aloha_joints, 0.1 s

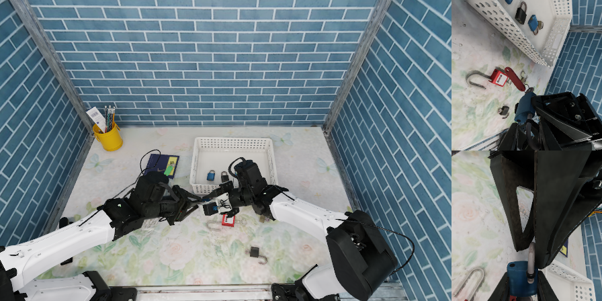R joints 34 82 46 -6 -37 -72, 253 -7 156, 15 84 -53, 78 23 59, 30. L joints -43 70 44 -11 14 -86, 237 27 180, 41 -70 -59, 39 -45 81, 24. Camera -130 -51 868, 64 -2 -77, -1 -100 1
[-0.751, 1.218, 0.764, -0.193, 0.241, -1.508, 0.26, 0.592, 1.429, 0.809, -0.097, -0.650, -1.263, 0.33]

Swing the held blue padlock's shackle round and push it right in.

[-0.769, 1.185, 0.765, -0.253, 0.268, -1.477, 0.25, 0.592, 1.429, 0.809, -0.097, -0.650, -1.263, 0.00]
